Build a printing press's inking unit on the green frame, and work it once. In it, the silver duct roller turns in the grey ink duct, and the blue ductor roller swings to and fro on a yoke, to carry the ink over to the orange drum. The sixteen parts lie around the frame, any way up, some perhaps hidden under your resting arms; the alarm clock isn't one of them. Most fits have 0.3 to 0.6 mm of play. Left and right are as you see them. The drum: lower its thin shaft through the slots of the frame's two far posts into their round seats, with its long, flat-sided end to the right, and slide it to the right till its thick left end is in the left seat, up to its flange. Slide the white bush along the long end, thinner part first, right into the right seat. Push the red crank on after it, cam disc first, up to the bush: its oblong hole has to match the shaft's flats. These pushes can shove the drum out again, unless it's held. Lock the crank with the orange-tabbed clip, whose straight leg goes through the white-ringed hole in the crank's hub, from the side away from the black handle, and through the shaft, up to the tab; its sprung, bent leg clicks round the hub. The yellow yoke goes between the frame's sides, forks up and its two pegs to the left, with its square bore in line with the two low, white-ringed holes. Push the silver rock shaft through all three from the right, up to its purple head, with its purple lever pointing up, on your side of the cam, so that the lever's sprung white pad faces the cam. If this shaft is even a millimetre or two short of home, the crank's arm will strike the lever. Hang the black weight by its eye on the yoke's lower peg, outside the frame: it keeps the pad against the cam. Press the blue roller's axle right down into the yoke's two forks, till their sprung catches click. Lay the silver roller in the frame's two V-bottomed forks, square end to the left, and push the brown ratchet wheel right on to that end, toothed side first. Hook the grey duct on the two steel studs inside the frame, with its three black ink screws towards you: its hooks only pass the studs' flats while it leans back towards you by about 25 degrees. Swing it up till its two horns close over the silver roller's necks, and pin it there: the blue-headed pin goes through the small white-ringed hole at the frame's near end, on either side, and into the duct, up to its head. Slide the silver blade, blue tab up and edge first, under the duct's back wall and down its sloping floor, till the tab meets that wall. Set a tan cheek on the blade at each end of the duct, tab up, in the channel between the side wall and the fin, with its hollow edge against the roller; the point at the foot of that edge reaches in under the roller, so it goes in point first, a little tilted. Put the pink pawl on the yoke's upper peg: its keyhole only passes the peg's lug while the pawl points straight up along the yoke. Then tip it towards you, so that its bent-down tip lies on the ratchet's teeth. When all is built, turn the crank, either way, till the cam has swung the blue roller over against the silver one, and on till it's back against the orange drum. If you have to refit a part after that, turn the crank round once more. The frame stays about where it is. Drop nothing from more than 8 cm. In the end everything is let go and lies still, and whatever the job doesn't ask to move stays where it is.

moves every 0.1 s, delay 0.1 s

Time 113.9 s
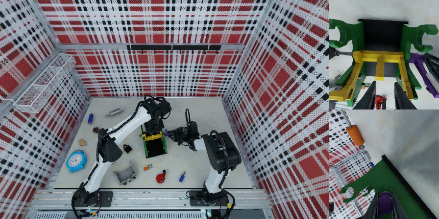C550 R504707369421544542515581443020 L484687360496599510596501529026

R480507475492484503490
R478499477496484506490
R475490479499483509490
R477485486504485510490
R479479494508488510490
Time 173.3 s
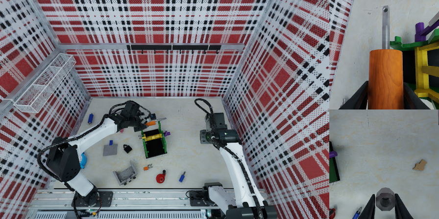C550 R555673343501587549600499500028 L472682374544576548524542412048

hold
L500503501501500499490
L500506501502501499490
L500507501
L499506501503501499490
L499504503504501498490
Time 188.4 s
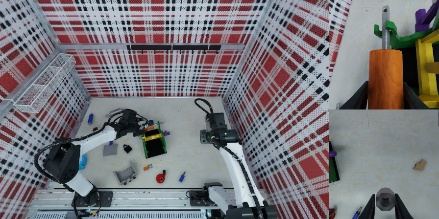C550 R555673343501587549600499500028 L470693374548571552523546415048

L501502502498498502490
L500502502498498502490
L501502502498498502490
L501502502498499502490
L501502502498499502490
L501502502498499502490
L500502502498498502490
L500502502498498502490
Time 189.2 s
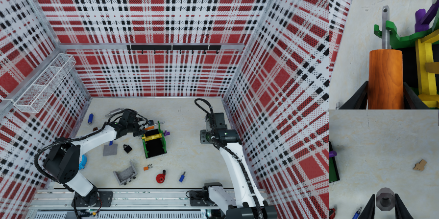C550 R555673343501587549600499500028 L470692373548571551523546414048

L501503502
L501503502
L501503502
L501503502
L501504502
L501504502
L501503502
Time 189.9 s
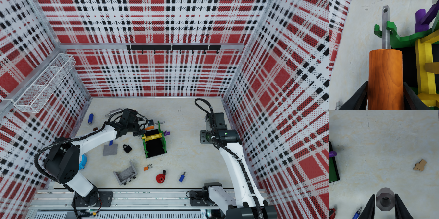C550 R555673343501587549600499500028 L470692373547572551524545414048

L501503502
L501503502
L501503502
L501503502
L501503502
L501503502
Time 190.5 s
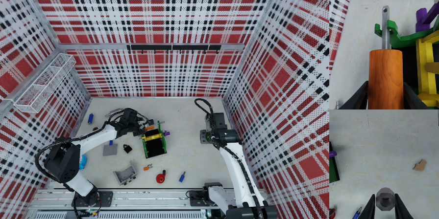C550 R555673343501587549600499500028 L470693374546573551524545414048

L501502501
hold
L503500500
L505500501
L506499502
L506499502
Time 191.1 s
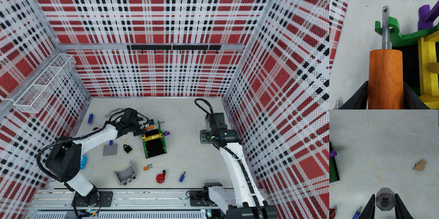C550 R555673343501587549600499500028 L469693375544574551525545414048

L507498502
L507498502
L508498502
L508498502
L507498502
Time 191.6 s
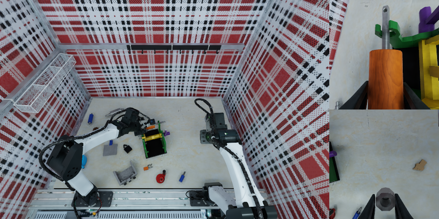C550 R555673343501587549600499500028 L471693375544574551524545414048

L507498502
L507498502
L507498502
L507498502
L500500500500500500490
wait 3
L504500499501502499490
L508500498501503498490
L506500501502502498490
L504499504503502498490
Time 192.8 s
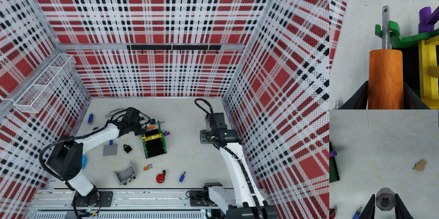C550 R555673343501587549600499500028 L471693374543575551524545414048

L505491508506501497490
L506484513509501496490
L509483510508502495490
L512482507508503494490
L512489501504504495490
L513495496501505496490
L513496495501505496490
L510502493499505497490
L508506492498504498490
L507508491497504499490
L506504497500503498490
L505499502502502498490
L506497503503502497490
L508494503503503496490
L507494503503503497490
L507495503503503497490
L507495503503503497490
L507494503503503497490
L507494503503503497490
L508495503503503496490
L508495503503503496490
L507495503503503497490
L507495503503503497490
L507494503503503497490
L507495503503503497490
L508494503503503496490
L508494503503503496490
L507494503503503497490
L507494503503503497490
L508494503503503496490
L508495503503503496490
L507495503503503497490
L508494503503503497490
L508494503503503497490
L507495503503503497490
L507495503503503496490
L507494503503503496490
L508494503503503497490
L507495503503503497490
L508497501502503497490
L509500498501504497490
L507499502502503497490
L505498505503502498490
L506488511507501496490
L508478517511501495490
L511477514510502493490
L515475510510504492490
L516485502505505493490
L516493495501506494490
L516494495501506495490
L513501492499506496490
L510507490497505497490
L509510489496505498490
L508504496499504498490
L507498503502502497490
L508495503503503496490
L510492503504503496490
L510493503504503496490
L510493503504503496490
L510493503504503496490
L510493503504503496490
L510493503504503495490
L510493503504503495490
L510493503504503495490
L510493503504503495490
L510493503504503495490
L510493503504503496490
L507494502503503496490
L504495502502502497490
L502496501502502498490
L500498500
L497499499501501499490
L495500498
L492500497
L489500496
L487500495
L484500494
L485500494
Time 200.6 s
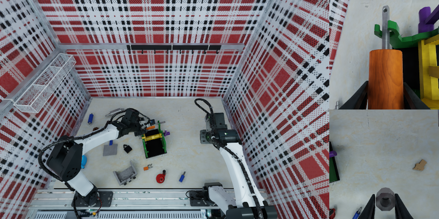C550 R555673343501587549600499500028 L471694375545573552524545414048

L483498493
L480499493500501501490
L480499493
L484499494
L487499495499499503490
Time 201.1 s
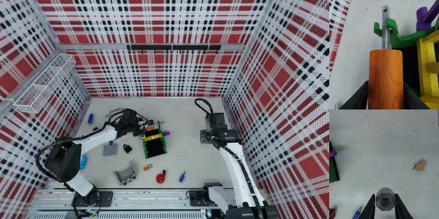C550 R555673343501587549600499500028 L470693374548571551523546414048

L486499495499498503490
L486499495499498503490
L486499495499498503490
L486499495499498503490
L486499496499498503490
L487499495499498503490
L487500496499498503490
L487501496498498503490
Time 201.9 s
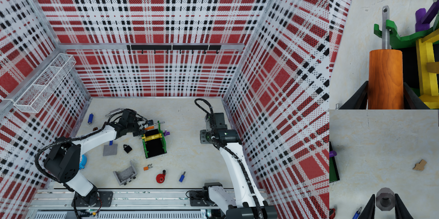C550 R555673343501587549600499500028 L470693374549571551523546414048

L488502496498498503490
L488502496498498503490
L490502497498498503490
L492502498498498503490
L495502499499497503490
L497502499499497503490
L499502500499497503490
L501501501499497503490
L500501501498498502490
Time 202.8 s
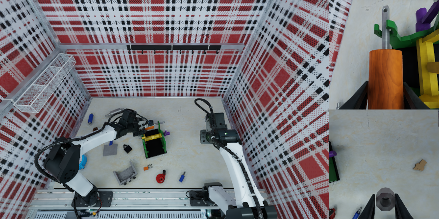C550 R555673343501587549600499500028 L469693374547571552523547415048

L499501502498498502490
L499501502498498502490
hold
L500502501
L500502501
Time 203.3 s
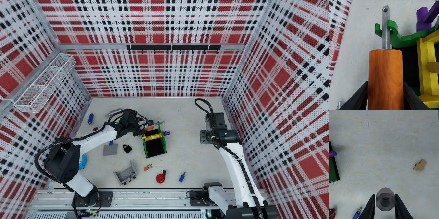C550 R555673343501587549600499500028 L469693374546571552524547415048

L500502501
L500502502
L500502502
L500502502
L500503501
L500503501
L500503500
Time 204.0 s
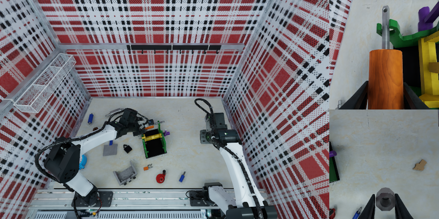C550 R555673343501587549600499500028 L469692374545572553524547415048

L500503500
L500503500
L500503500
L500503500
L500503500
L500502500
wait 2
L502501500
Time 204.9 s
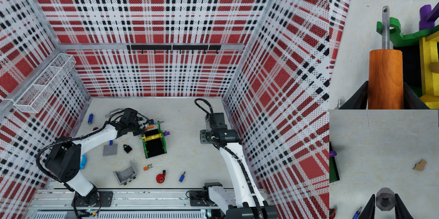C550 R555673343501587549600499500028 L469693375544573552524547415048

L504501500
L505501500
L506499501
L506498502
L507498502
L508498502
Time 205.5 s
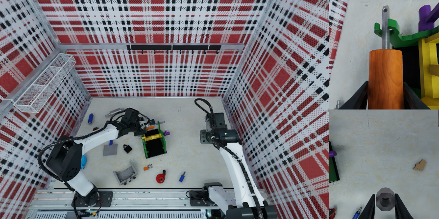C550 R555673343501587549600499500028 L470693375544574552524546415048

L508499502
L507499502
L507499502
L507499502
L506499502
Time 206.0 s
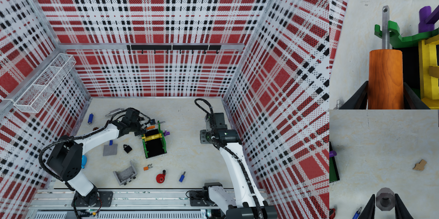C550 R555673343501587549600499500028 L471693375543574552525546414048

L506499502
L506499503
L506499503
L500500500500500500490
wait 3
L504500500500501499490
L507500500501503497490
L506499503502502498490
L504499505503501498490
L505491510506500497490
L506484515509500496490
L509482512508501495490
L512481509508502494490
L512488503504503495490
L512495497501504495490
L512495497501504495490
L510501495499504497490
L508506493497504498490
L507508493497504498490
L506504498499503498490
L505499503502502498490
L506497503502502497490
L508495504503502496490
L508495504503502496490
L508495504503502497490
L508495504503502497490
L508495504503502497490
L507495504503502496490
L507495504503502497490
L508495503503502497490
L508495504503502497490
L509498501502503497490
L510500499501503497490
L507499503502502497490
L505498506503501498490
L506488512507501496490
L507479518511500494490
L511477514510502493490
L515476511509503492490
L516485503505505493490
L516494496501506494490
L516494496501506494490
L513501493498505496490
L511508491496505497490
L510510490496505498490
L508504497499503498490
L507499504502502497490
L508495504503503496490
L510492504504503496490
L510493504504503496490
L510493504504503496490
L510493504504503496490
L510493504504503496490
L510493504504503496490
L510493504504503496490
L510493504504503496490
L510493504504503496490
L509494503503503496490
L507495503503503496490
L506496502503503497490
L505497501503503497490
L503498501503503498490
L502499500503502498490
L502499500503503498490
L502499500503503498490
L502499500503503498490
L502499500503502498490
L502499500503502498490
L502499500503502498490
L502499500503503498490
L502499500503503498490
R494502507495502506490 L502499500503502498490
R488505513490504512490 L502499500503502498490
R483508518486506517490 L502499500503502498490
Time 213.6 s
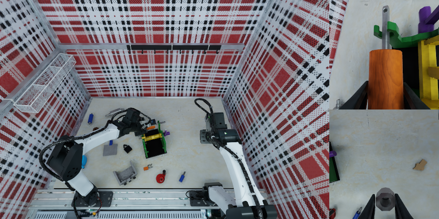C550 R554673345499589546600502499028 L471693374542574552525546414048

R480509518484508521490 L502499500503503498490
R479508514483509522490 L502499500503503498490
R477506514483509523490 L502499500503503498490
R476507514482508524490 L502499500503502498490
R476508513482508524490 L502499500503502498490
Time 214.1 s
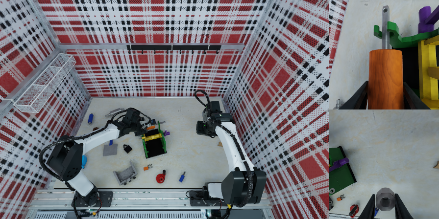C550 R547677354481594529596523487028 L471693374542574552525546414048

R476508512481508524490 L502499500503502498490
R475507512481509524490 L502499500503503498490
R474506512480509524490 L502499500503503498490
R475506512480509525490 L502499500503503498490
R475505511480508525490 L502499500503502498490
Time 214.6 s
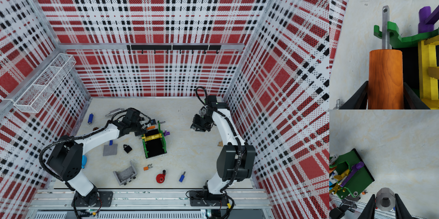C550 R540681363459590513586543471028 L471693374542574552525546414048

R475505511479508525490 L502499500503502498490
R475504512479508525490 L502499500503502498490
R474504512479509525490 L502499500503503498490
R475503511479509525490 L502499500503502498490
R475502511478509525490 L502499500503503498490
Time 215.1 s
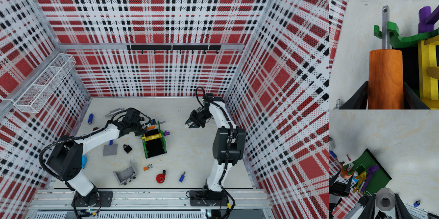C550 R532685371438579501569555454028 L471693374542574552525546414048

R476501513478509526490 L502499500503503498490
R476502513478509526490 L502499500503502498490
R477502513477509526490 L502499500503502498490
R477501513477509526490 L502499500503502498490
R477499514477509526490 L502499500503503498490
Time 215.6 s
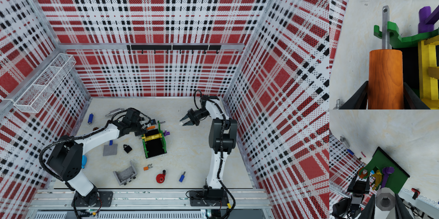C550 R525689379420559493549559436028 L471693374542574552525546414048

R477499513477509526490 L502499500503502498490
R482496508481507520490 L502499500503503498490
R483495505484506517490 L502498500503503498490
R483494503486505515490 L502499500503503498490
R482495503487504514490 L502499500503502498490
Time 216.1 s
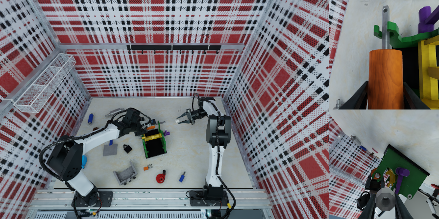C550 R520690383409542493532556424028 L471693374542574552525546414048

R482499504488503513490 L502499500503502498490
R485500503490503510490 L502499500503502498490
R487500501492502508490 L502499500503503498490
R487499499494502507490 L502499500503502498490
R486500496494501506490 L502499500503503498490
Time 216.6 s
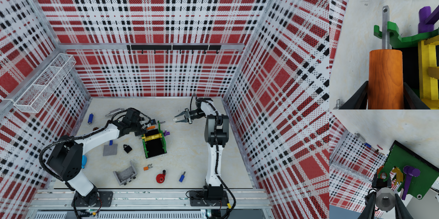C550 R516690385406535493526554420028 L471693374542574552525546414048

R485501494494500505490 L502499500503503498490
R488496495495500505490 L502499500503502498490
R491493496496501505490 L502499500503502498490
R494493496496501505490 L502499500503502498490
R495492496496501504490 L502499500503502498490
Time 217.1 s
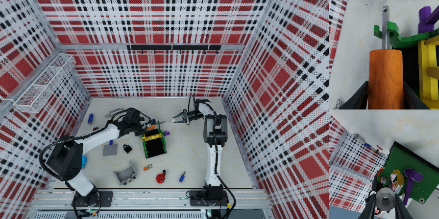C550 R514693385406534492525551418027 L471693374542574552525546414048

R495490496497500504490 L502499500503503498490
R495490495497500504490 L502499500503503498490
R495489495498500505490 L502499500503502498490
R495489495498500505490 L502499500503502498490
R495489495498500504490 L502498500503502498490
R495489495497500504490 L502499500503503498490
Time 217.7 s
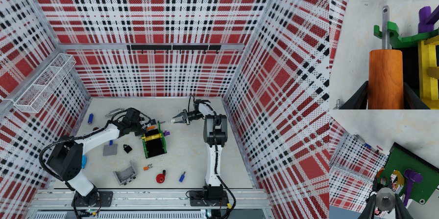C550 R514693385406534493525552418027 L471693374542574552525546414048

R495490494497500504490 L502498500503502498490
R495489494497500504490 L502499500503503498490
R495490494497500504490 L502499500503503498490
R495490494497500504490 L502499500503503498490
R495490494497500504490 L502499500503502498490
R495490494497500504490 L502499500503502498490
R495490494497500504490 L502499500503502498490
R495490494497500504490 L502499500503503498490
R495489494497499504490 L502499500503503498490
R496489494497499504490 L502499500503503498490
R496490494498499504490 L502499500503502498490
R496491495499500504490 L502499500503502498490
R496491496499500504490 L502499500503502498490
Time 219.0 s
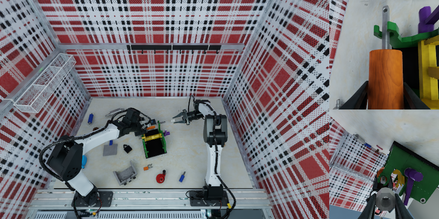C550 R514693385406533492524550417028 L471693374542574552525546414048

R496491496499500503490 L502499500503503498490
R496490497499500503490 L502499500503503498490
R494485495499499505490 L502499500503502498490
R492479492498499507490 L502499500503502498490
R493480492498499507490 L502499500503502498490
R494481493499499506490 L502499500503503498490
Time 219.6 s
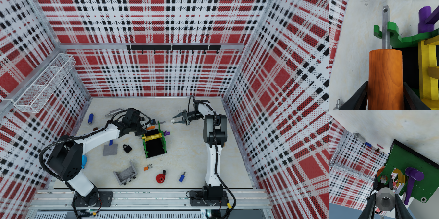C550 R513692384405530492523550416028 L471693374542574552525546414048

R497486496500499503490 L502499500503503498490
R498490498 L502499500503503498490
R499493499501500501490 L502499500503502498490
R500497501501500500490 L502499500503502498490
R500497500 L502498500503502498490
